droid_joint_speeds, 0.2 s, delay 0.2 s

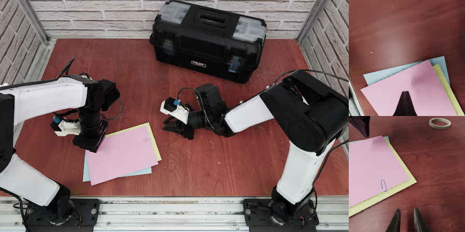R joints 36 107 39 27 -38 -27, 267 16 38, 13 85 -51, 99 -16 -1, 21. L joints -23 91 50 -63 -7 -103, 181 246 41, -19 20 -96, 96 -18 -23, 0. Camera -118 -6 707, 53 0 -85, 0 -100 0

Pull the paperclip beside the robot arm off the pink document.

[0.05, 0.11, 0.21, -0.23, -0.14, -0.22, 0.77, 0.00, 0.00, 0.00, 0.00, 0.00, 0.00, 1.00]
